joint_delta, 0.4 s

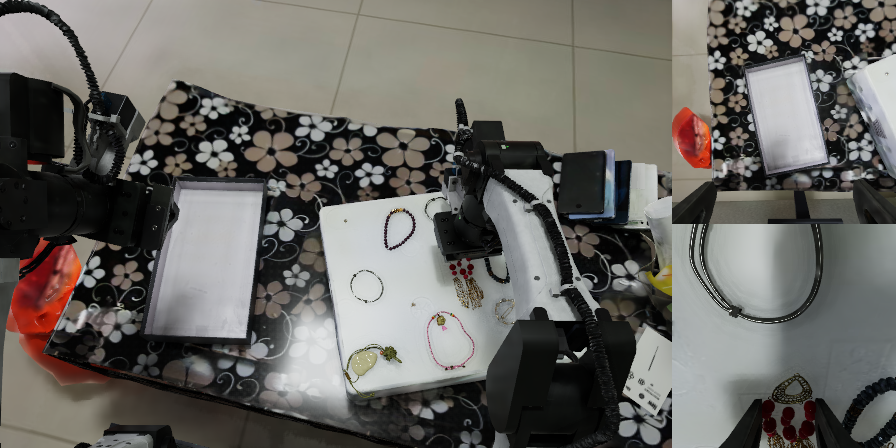R joints 12 123 110 -79 0 -8, 398 -145 111, -3 -1 -100, 34 -94 0, 36. L joints 13 76 99 -84 6 12, 274 274 322, 49 1 -87, -1 -100 -2, 94. Camera 63 -19 812, 44 10 -89, 22 -97 0

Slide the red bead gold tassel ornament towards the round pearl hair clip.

R497495531471501497495
